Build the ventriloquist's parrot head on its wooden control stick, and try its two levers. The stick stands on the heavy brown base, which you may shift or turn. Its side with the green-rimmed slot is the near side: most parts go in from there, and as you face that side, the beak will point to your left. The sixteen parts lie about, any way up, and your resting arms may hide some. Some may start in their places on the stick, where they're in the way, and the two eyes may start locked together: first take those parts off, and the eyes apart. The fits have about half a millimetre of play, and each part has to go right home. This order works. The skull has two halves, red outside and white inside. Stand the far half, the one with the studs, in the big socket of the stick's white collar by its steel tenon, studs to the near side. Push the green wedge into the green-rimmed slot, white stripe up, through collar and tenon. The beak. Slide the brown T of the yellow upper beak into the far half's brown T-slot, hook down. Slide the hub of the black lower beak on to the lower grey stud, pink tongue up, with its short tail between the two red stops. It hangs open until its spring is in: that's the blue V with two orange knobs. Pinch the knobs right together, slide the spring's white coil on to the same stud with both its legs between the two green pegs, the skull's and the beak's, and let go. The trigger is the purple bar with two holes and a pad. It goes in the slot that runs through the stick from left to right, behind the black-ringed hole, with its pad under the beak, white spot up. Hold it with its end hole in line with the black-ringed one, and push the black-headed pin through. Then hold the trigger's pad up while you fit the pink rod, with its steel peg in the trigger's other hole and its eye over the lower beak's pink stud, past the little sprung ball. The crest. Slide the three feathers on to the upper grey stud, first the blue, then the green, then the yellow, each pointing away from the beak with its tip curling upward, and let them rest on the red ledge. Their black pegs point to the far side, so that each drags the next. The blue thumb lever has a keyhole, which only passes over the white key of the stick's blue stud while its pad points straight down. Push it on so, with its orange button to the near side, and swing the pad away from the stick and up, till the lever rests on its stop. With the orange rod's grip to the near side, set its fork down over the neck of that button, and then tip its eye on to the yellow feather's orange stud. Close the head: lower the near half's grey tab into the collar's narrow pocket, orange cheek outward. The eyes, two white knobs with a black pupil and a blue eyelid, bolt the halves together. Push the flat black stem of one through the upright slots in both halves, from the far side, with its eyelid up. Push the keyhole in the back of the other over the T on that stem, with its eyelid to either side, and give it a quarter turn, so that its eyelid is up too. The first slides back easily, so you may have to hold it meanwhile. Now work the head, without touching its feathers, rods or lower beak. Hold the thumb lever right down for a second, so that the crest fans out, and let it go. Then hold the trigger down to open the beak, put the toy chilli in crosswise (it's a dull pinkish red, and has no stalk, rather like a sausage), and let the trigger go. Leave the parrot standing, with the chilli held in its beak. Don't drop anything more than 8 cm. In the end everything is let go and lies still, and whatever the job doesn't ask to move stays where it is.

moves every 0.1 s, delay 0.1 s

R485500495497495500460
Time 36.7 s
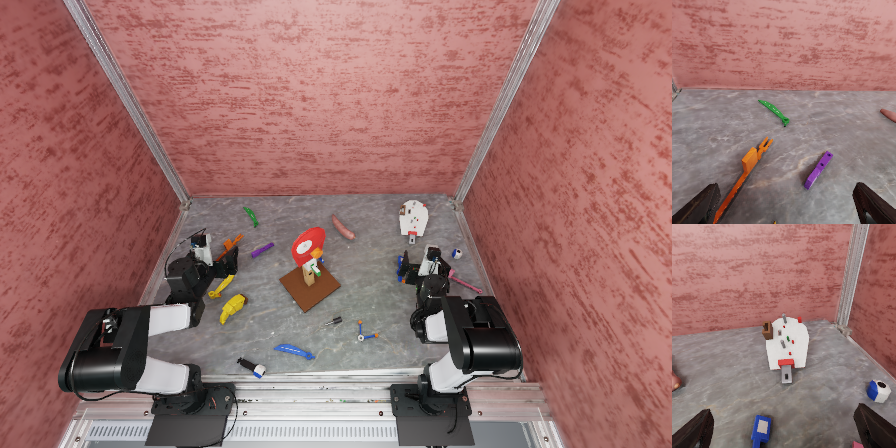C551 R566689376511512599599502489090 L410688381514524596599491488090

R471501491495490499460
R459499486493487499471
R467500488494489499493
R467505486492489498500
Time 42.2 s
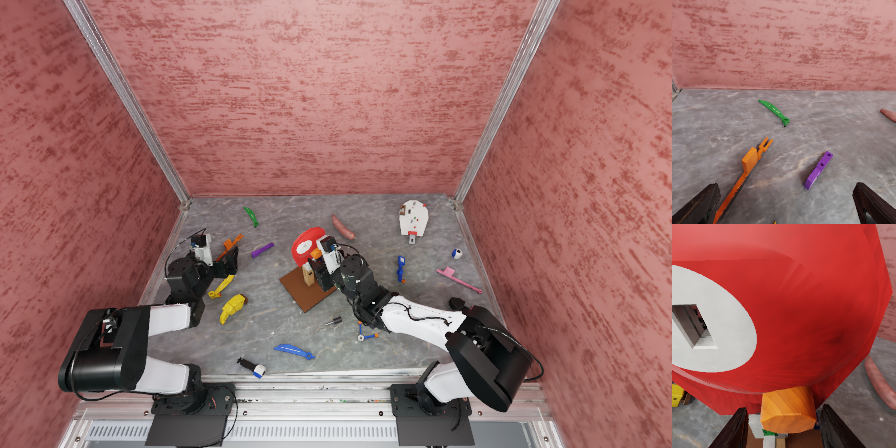C551 R485672364438524574577501564045 L410688381514524596599491488090

R501496504
R501496504
R502496504
R502497504
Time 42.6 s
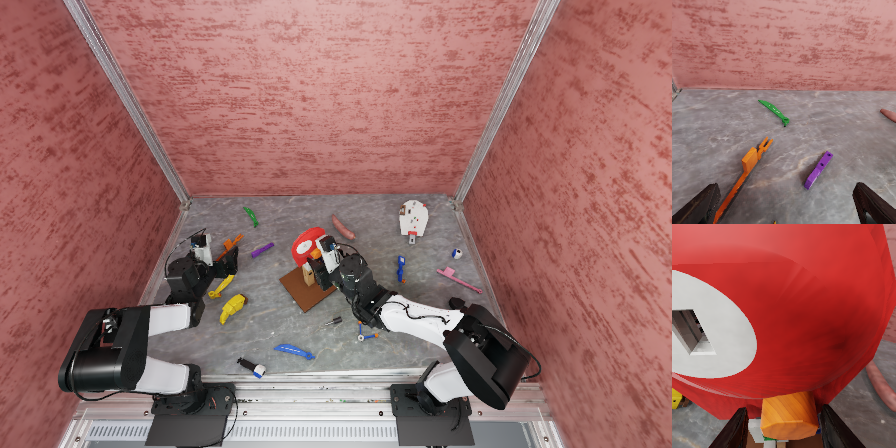C551 R485672364437524574577501564045 L410688381514524596599491488090

R502497503
R502498503
R502498503
R502499502
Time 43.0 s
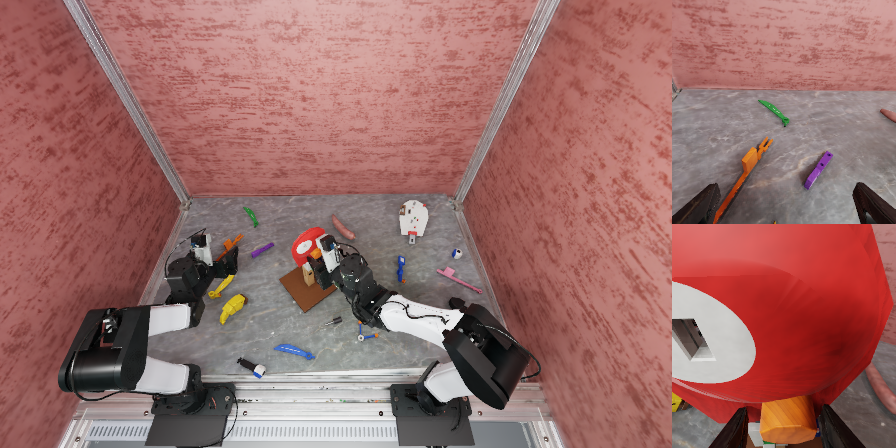C551 R485671364437523575577501564045 L410688381514524596599491488090

hold
hold
R500501500500500500460
R500501500500500500460
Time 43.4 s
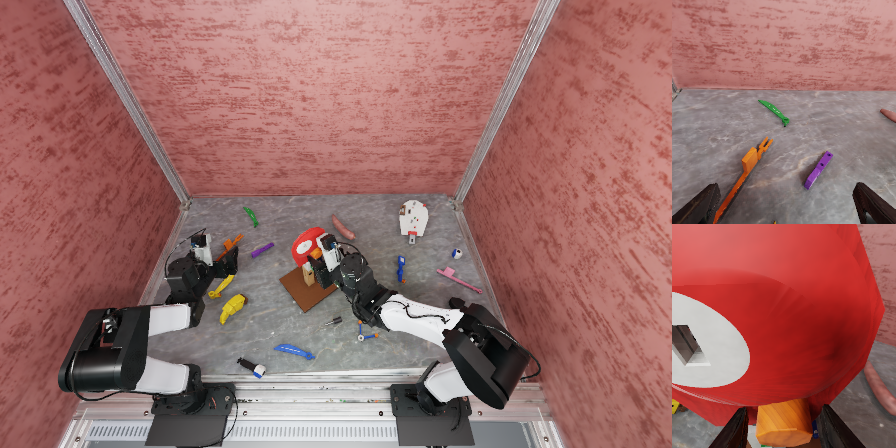C551 R485671365438522575577501564045 L410688381514524596599491488090

R500501500500500500471
R500501500500500500471
R500501500500500500471
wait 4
R500496500
R500491499499500499490
R501487498
R502483497
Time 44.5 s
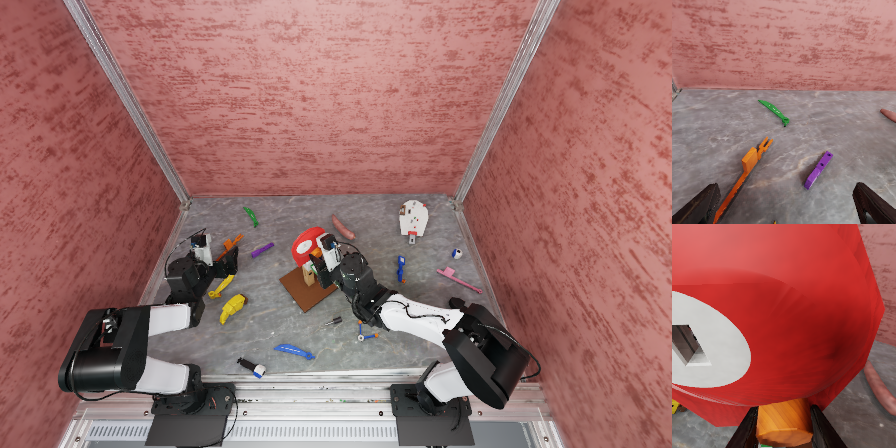C551 R485671365438523575577501564030 L410688381514524596599491488090

R504481493499499499490
R506479489
R506482489
R506485490
